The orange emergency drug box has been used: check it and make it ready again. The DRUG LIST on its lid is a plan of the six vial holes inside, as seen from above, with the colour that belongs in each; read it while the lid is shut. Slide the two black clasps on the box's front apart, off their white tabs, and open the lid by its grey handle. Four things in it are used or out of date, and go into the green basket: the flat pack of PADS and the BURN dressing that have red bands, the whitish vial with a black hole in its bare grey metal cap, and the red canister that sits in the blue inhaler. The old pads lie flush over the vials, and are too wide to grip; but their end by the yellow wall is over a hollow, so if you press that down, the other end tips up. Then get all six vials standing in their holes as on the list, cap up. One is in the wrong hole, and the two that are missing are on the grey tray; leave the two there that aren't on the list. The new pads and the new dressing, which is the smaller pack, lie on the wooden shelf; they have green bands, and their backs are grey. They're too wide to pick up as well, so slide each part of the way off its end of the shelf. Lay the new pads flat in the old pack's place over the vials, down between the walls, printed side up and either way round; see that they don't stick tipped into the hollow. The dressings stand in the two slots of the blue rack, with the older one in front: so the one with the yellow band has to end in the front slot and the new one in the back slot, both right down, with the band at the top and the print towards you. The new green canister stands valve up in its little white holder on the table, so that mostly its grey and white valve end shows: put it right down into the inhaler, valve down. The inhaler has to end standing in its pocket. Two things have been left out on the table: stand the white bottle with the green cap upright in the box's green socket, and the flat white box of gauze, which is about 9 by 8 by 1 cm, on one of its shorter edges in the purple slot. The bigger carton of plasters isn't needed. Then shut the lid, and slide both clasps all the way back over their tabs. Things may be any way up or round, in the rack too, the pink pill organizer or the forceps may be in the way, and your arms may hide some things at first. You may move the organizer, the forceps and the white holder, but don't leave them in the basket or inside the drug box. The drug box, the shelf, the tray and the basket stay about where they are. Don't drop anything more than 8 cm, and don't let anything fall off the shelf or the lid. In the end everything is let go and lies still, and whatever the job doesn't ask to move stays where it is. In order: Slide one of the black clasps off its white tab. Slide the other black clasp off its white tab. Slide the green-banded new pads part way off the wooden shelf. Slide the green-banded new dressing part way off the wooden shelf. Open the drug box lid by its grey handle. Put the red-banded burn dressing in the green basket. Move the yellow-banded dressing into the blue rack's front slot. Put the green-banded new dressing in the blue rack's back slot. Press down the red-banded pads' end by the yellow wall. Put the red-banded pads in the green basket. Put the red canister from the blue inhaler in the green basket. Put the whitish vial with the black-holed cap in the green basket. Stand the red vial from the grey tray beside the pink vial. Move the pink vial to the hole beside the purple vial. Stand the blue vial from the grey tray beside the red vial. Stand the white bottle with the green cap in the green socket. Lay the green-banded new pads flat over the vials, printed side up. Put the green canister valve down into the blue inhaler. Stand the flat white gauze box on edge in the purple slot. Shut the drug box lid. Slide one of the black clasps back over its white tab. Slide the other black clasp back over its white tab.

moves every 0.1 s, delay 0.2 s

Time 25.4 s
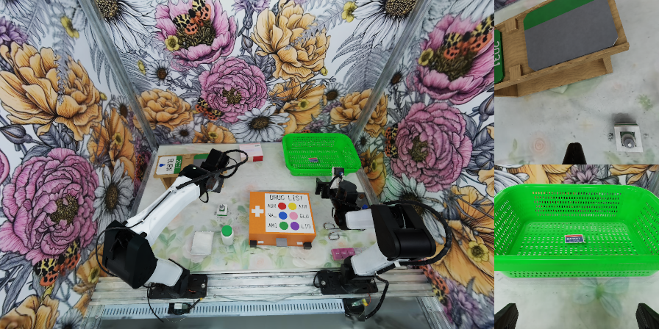C550 R593691392504531595600497497095 L459669375480578559595531491000

L514494536505505487500
L512493539506504487500
L504493545506501487500
L511493537506503488500
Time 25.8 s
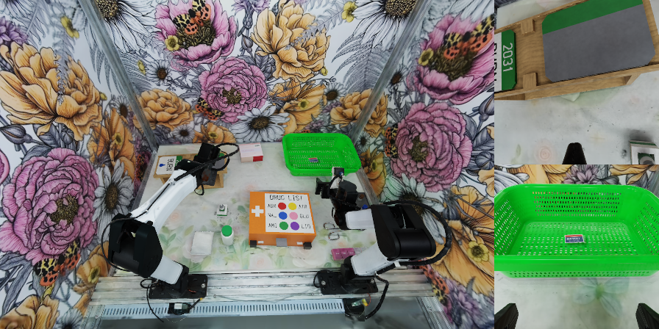C550 R593691392504531595600497497095 L451671382477579557596529499000

L511493537506504489500
L508493539507503489500
L501494546508501488500
L507494539507503489500
